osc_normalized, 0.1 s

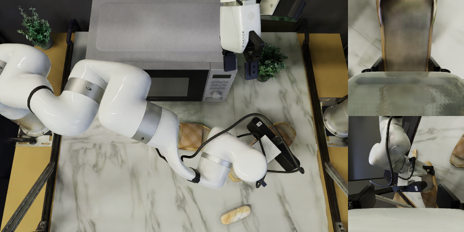R -6 -104 367, -74 -10 -66, 61 32 -73, 88. L -164 -180 45, 16 -21 -97, -78 -62 0, 70. Camera -321 50 972, 33 0 -94, 0 -100 0

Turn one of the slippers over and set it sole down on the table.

[0.000, 0.000, 0.000, 0.000, 0.000, 0.000, -0.99, -0.003, 0.006, -0.048, 0.006, -0.003, 0.001, 0.10]
